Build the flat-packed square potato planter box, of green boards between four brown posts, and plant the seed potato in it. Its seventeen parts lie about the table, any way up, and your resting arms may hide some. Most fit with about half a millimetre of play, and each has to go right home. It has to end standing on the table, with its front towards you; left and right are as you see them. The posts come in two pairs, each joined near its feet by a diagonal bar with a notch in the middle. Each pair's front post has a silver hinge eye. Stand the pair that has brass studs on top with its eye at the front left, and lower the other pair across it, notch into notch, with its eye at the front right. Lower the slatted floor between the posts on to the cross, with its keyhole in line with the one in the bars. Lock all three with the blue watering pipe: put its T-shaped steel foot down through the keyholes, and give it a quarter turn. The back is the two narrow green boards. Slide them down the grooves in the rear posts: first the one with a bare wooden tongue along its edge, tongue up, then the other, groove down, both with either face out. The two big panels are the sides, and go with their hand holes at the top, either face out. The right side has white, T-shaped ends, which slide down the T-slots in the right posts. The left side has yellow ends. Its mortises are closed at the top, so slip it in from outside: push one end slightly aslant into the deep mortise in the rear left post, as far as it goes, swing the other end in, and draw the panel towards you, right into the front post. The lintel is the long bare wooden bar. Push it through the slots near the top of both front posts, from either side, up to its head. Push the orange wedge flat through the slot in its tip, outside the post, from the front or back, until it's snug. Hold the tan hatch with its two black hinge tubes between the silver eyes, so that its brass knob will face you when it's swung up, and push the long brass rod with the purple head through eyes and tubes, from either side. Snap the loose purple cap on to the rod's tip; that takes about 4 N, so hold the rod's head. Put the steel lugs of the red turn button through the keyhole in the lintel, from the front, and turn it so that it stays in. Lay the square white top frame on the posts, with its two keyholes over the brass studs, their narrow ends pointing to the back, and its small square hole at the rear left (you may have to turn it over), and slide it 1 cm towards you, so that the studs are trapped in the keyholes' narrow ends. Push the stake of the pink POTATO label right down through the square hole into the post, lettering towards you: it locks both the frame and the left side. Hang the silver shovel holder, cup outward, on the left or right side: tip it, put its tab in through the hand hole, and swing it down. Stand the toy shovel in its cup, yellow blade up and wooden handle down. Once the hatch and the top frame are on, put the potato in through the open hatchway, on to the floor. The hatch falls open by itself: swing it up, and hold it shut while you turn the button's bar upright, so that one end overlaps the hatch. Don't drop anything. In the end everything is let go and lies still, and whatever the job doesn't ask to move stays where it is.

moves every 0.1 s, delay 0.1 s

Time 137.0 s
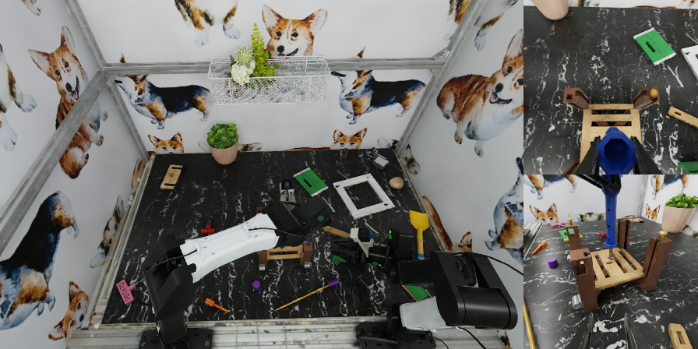C549 R555697343406517530530499595030 L517673357497571570600498505028

L496506500
L496507500
L500505501
L503502501
L503501501
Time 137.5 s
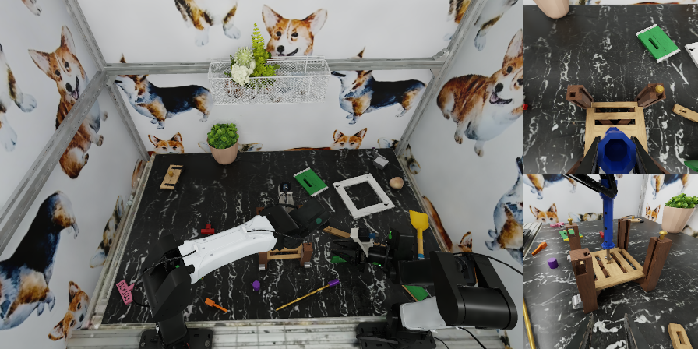C549 R555697343406517530530499595030 L516674357497571570600500504028

L502501501
L502501501
L502501501
L502501501
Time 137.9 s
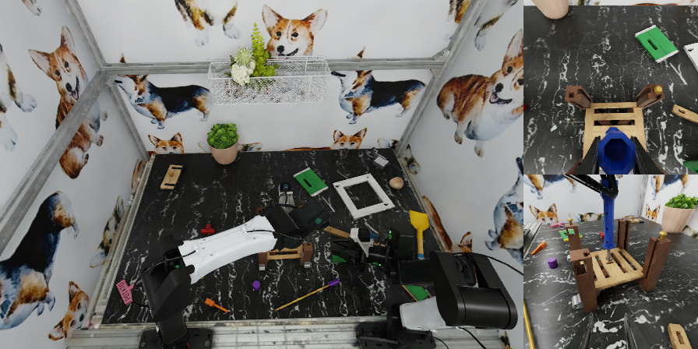C549 R555697343406517530530499595030 L516674357498571571600499504028

hold
hold
hold
hold
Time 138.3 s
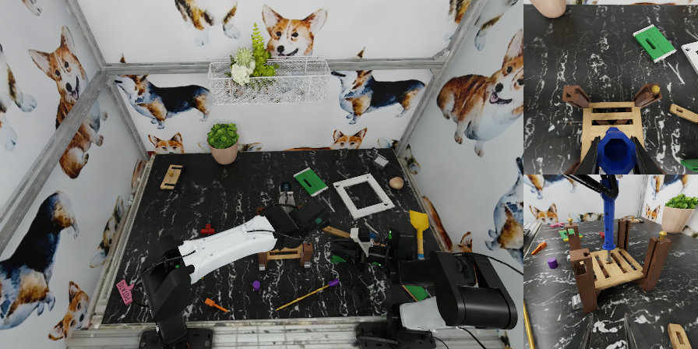C549 R555697343406517530530499595030 L516675357499571570600498504028

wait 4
L499502500
L499504501
L499506501
L499507501
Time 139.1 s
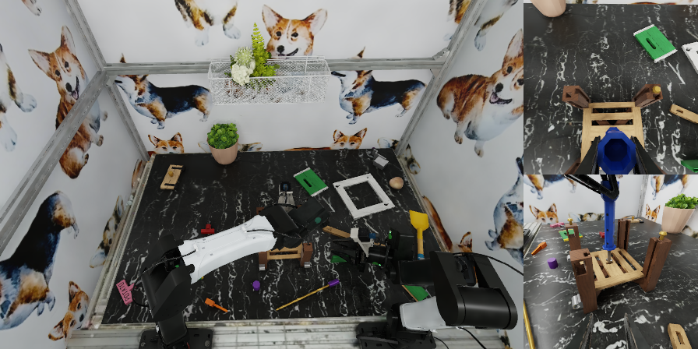C549 R555697343406517530530499595030 L516675357499571570600498504028

L500505501
L500503501
L500503500
L500503500
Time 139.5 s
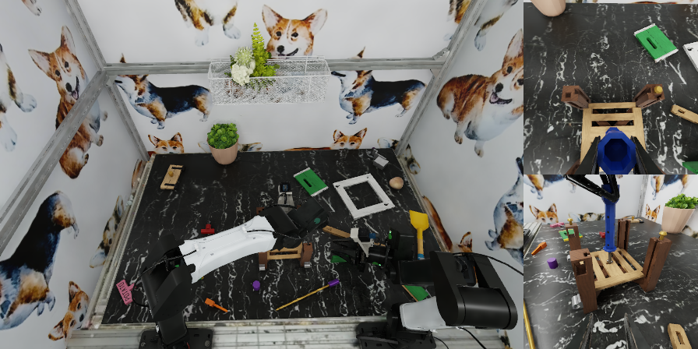C549 R555697343406517530530499595030 L516676357499571570600498504028

L500503500
L500503499
L500503499
L499503499
L499503500
L500503500
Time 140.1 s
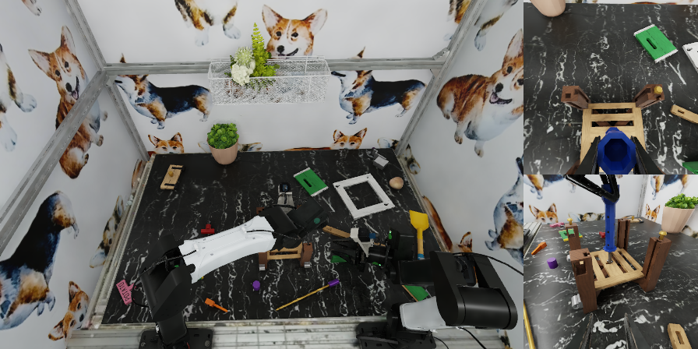C549 R555697343406517530531499595030 L516676357499571570600498504028

L500503500
L500503500
L500502500
L501502500
L501502500
L502502498
L503502497
L502502497
L500502497
L499502499
L499502500
L500504499
L501506498
L501506498
L501506498
L501506498
L501506498
L501506499
L501506499
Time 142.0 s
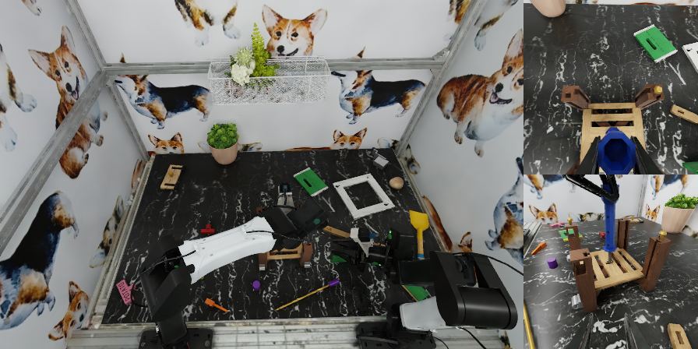C549 R555697343406517530531499595030 L516676357499571571600498504028

L501506499
L501506499
L501506499
L501506499
L501506499
L501506499
L501506499
L501503499
L501501499
L500499499
L500497499
L500497499
L500497499
L501497499
L500497499
L501497499
L500497499
L501497500
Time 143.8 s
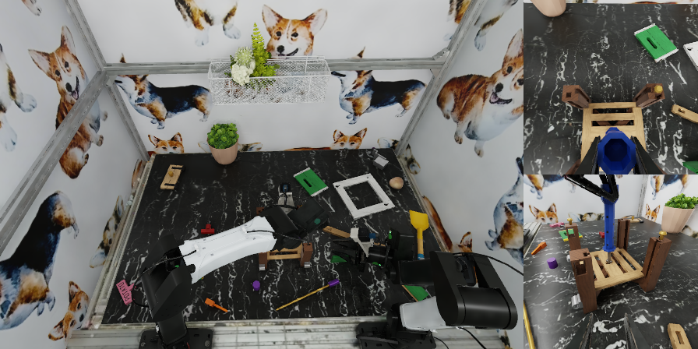C549 R555697343406517530531499595030 L516676357498571570600499504028

L501497500
L501498501
L501498501
L501498501
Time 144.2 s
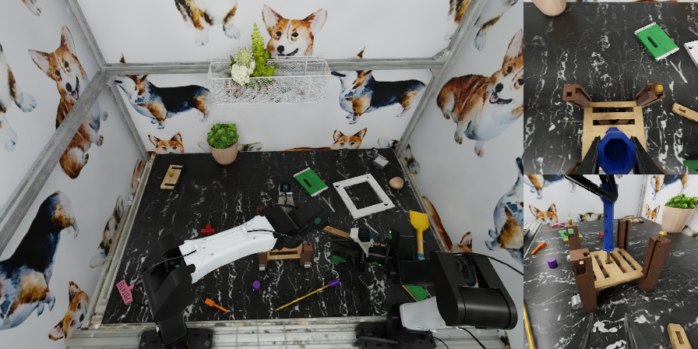C549 R555697343406517530531499595030 L516676357498572570600499504028

L501498501
L501498501
L501498501
L501498501
hold
hold
hold
hold
L500499500
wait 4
L500502500
L500504500
L500506500
L499509500500499500490
L498510499
L497510499
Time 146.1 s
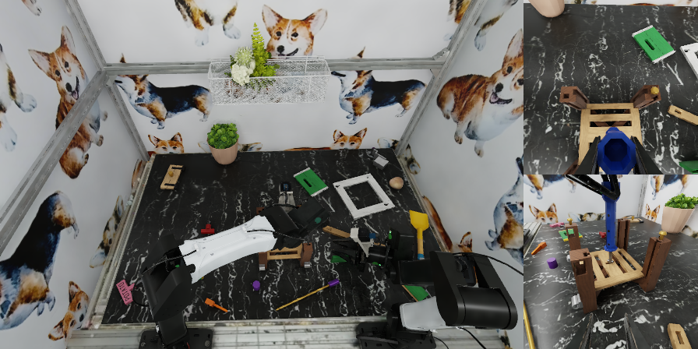C549 R555697343406517530531499595030 L517675357500571570600497504028

L497509498
L497509498
L497508498
L497509498
L497508498
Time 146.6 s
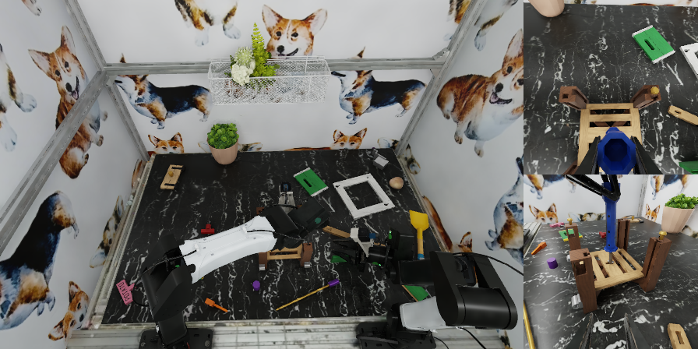C549 R555697343406517530531499595030 L517675357500571571600497504028

L497508499
L497508499
L497508499
L497508499
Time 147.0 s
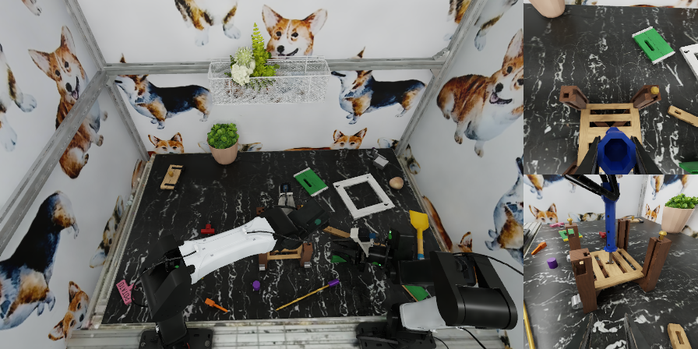C549 R555697343406517530531499595030 L517675357500570571600496504028

L498508500
L498508500
L498508500
L498508500
L498508500
L498508500
L498505499
L498502499
L498499499
L498497499498501502490
L498497499498501502490
L498497499498501502490
L498497499498501502490
L498497499498501502490
L498497499498501502490
L498497500
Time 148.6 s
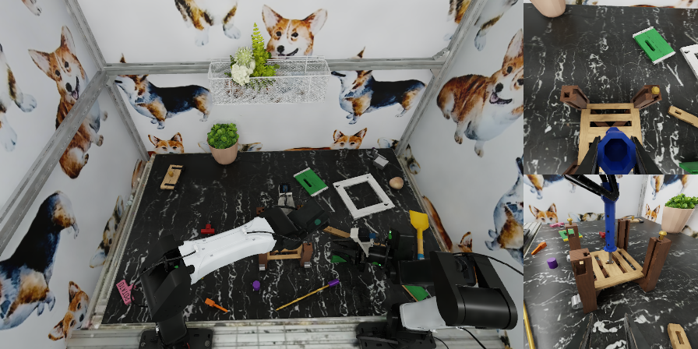C549 R555697343406517530531499595030 L517675357499570571600497504028

L499497500
L501495502
L501495502
L501496502
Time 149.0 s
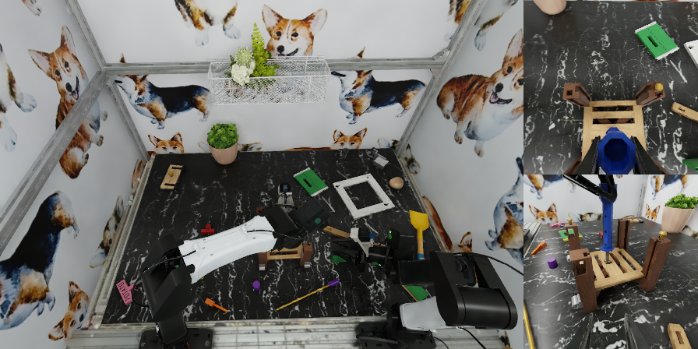C549 R555697343406517530531499595030 L516676356498572569600499504028

L501497502
L502497501
L502498501
L502497501
L502497501502499499490
L502497501
L502497501
L501497501
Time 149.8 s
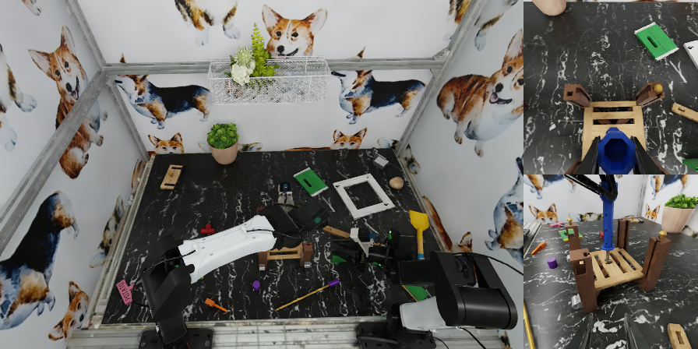C549 R555697343406517530531499595030 L516675357498572569600499504028

L501498501
hold
hold
hold
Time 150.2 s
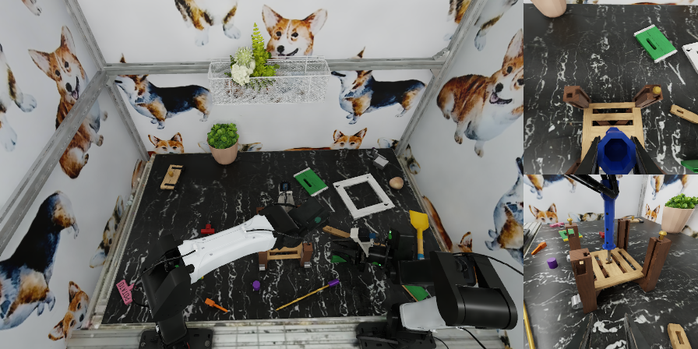C549 R555697343406517530531499595030 L516675357498571570600498504028

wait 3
L499502500499500499490
L498503500497500499490
L499503499
L499503498
L499503498
L499503498
L499503498
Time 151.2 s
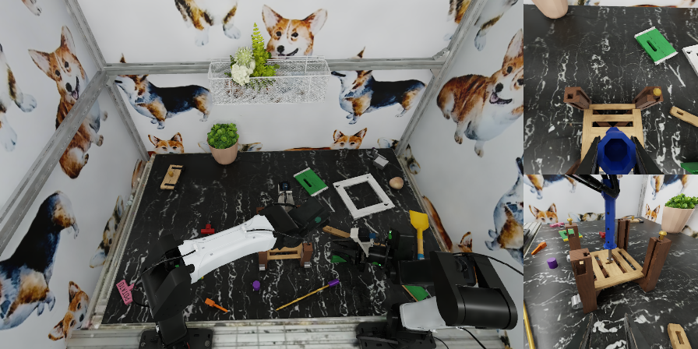C549 R555697343406517530531499595030 L516674357498571570600498505028

L499502499
L498502499
L498501499
hold
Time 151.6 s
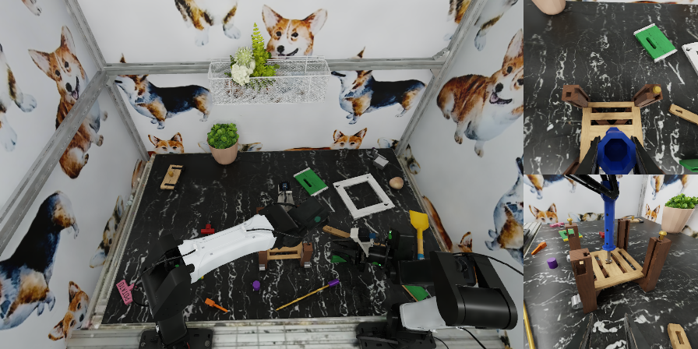C549 R555697343406517530531499595030 L516675357499572569600497504028

hold
hold
hold
hold
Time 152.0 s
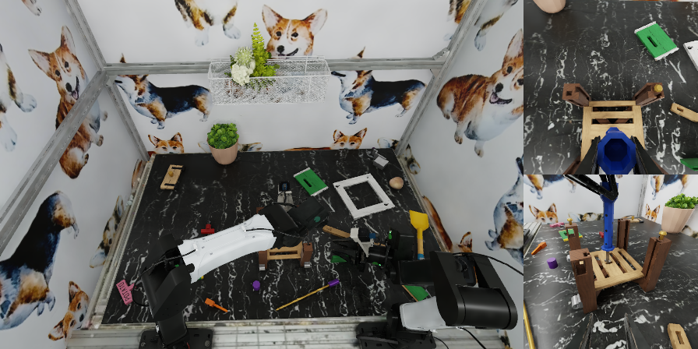C549 R555697343406517530531499595030 L516675357499573568600498504028

L501498500502500500490
L502496499504501500490
L502497499504501500490
L502497500504501500490
L500497500503500500490
L499498500503500501490
L499498499503500501490
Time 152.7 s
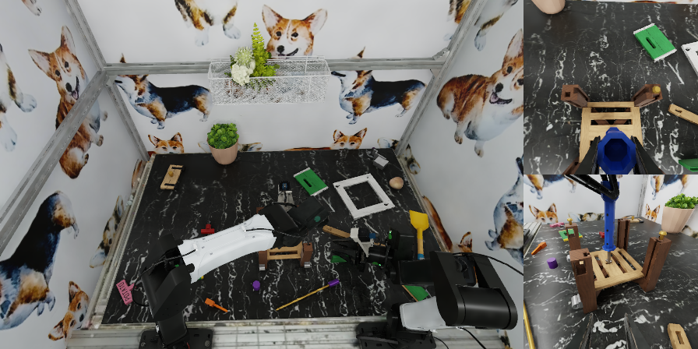C549 R555697343406517530531499595030 L516675357499572569600497504028

L499498499503500501490
hold
L500498499
L501497499
